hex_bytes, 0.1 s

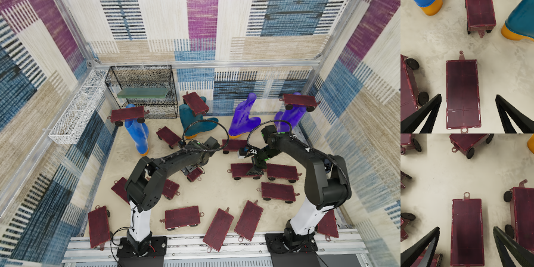R 214 784 438, -58 81 -1, -2 0 100, 92. L -66 791 461, -33 85 42, 75 -3 66, 92. Camera 879, -1 78 63, 100 2 0

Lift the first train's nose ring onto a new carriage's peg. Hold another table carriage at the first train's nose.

7FC8137F97ED7F37F90038027FB7FE8087FA809005
